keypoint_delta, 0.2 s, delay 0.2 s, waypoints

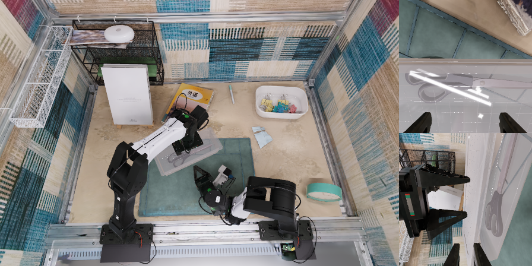R -26 905 311, -45 16 88, 11 99 -13, 13. L -67 911 410, -4 100 8, 90 0 44, 68. Camera 997, -2 88 47, 100 2 0

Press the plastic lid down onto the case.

R500498501504502502501493502 L501504498502500502494499498
